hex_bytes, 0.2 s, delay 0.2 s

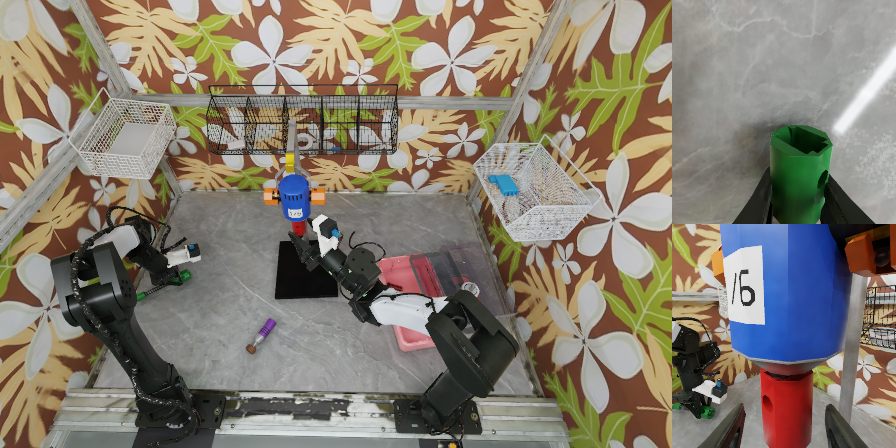R -82 582 468, -71 -22 67, 68 2 73, 55. L -484 843 480, 18 98 8, 50 -2 -87, 32. Camera 871, 0 77 64, 100 0 0

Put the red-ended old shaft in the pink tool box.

80480582A8008008006898117F479C8108057EEC9D
